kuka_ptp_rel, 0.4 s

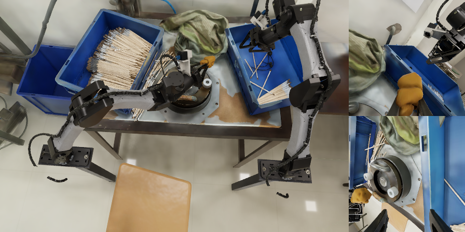R joints 13 131 141 -88 -33 8, 436 -253 198, 5 57 -82, 16 -81 -56, 54. L joints -62 131 89 40 -22 -36, 357 -90 180, 76 -65 -3, -52 -64 57, 21. Camera -173 1 992, 36 1 -93, 7 -100 1

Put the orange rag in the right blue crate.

R: PTP_REL {A1 6.33, A2 -5.74, A3 -14.57, A4 15.11, A5 -9.72, A6 19.38}
R: GRIP(73.7)
L: GRIP(16.9)
